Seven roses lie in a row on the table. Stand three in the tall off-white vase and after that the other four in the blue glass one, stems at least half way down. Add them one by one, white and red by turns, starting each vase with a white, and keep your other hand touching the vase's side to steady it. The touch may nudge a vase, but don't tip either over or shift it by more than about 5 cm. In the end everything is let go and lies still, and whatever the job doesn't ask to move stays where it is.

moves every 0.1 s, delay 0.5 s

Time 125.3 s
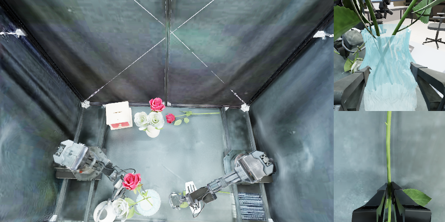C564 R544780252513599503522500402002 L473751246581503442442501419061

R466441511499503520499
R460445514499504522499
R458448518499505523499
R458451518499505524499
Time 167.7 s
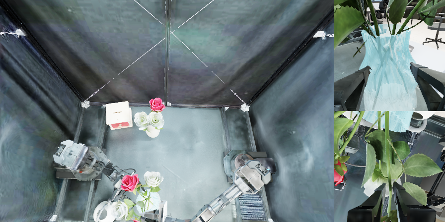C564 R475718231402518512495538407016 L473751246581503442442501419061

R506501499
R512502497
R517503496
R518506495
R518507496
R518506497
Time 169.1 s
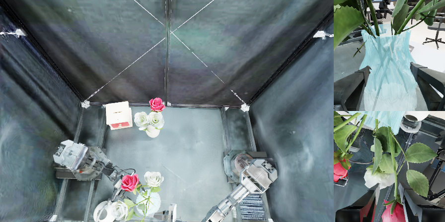C564 R485717228402517512495537407027 L473751246581503442442501419061

R502509502
R500510502
R500510502
R499509503
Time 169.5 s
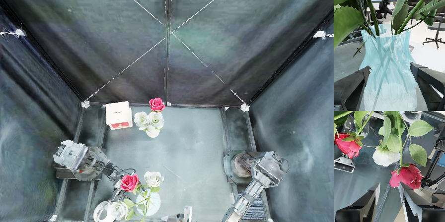C564 R500702226402516512495536407027 L473751246581503442442501419061

R499506502
R499505501
R499504501
R499503501
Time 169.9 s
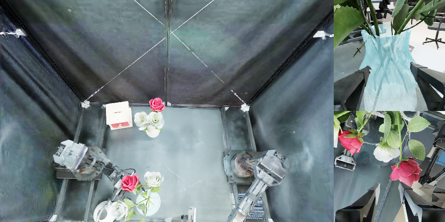C564 R502701226402517512495536407027 L473751246581503442442501419061

R499502501
R499502499
hold
R499502500
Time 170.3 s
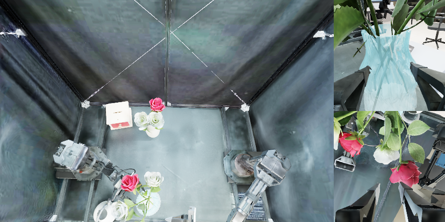C564 R502702226402518512496537407027 L473751246581503442442501419061

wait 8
L495499503
L490500507
L484499512
L483496514
L485495513
L491495509
L493495508
L492495507
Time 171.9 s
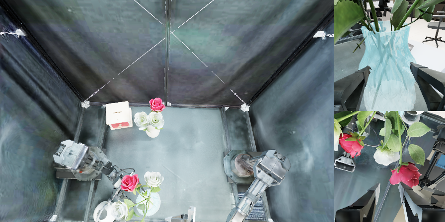C564 R502703226402518512496538407027 L471753247581505442442500419061

L493495508
L493494508
L493495508
L493495508
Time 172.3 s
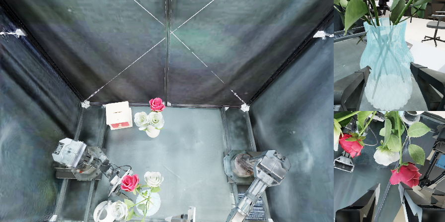C564 R502703226402518512496538407027 L466753250581505441441500419061

L494496506
L496495504
L498496502
L499495502
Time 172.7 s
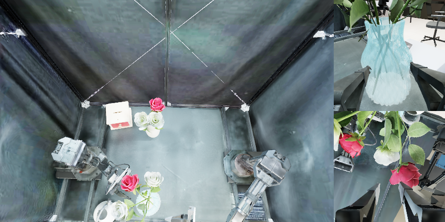C564 R502703226402518512496538407027 L464752252581505441441500419061

L499496502
L499496502
L500497502
L501498501
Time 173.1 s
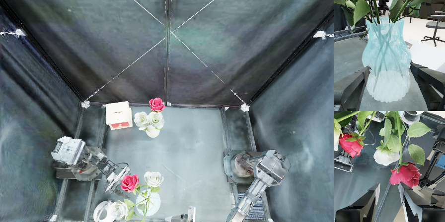C564 R502703226402518512496538407027 L462752253581505441441500419061

hold
hold
hold
hold
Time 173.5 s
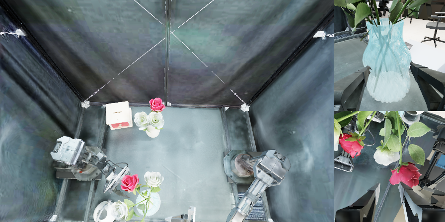C564 R502703226402518512496538407027 L462751254581504442442500419061

hold
hold
hold
hold
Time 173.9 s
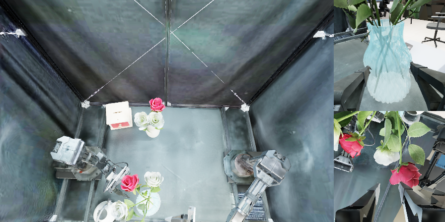C564 R502703226402518512496538407027 L462751254581504442442500419061

hold
hold
hold
hold
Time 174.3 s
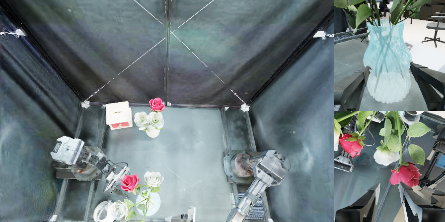C564 R502703226402518512496538407027 L462751254581504442442500419061

hold
hold
hold
hold
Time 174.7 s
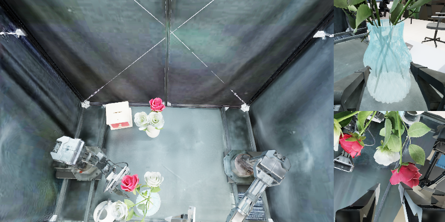C564 R502703227402518512495538407027 L462751254581504442442500419061

done
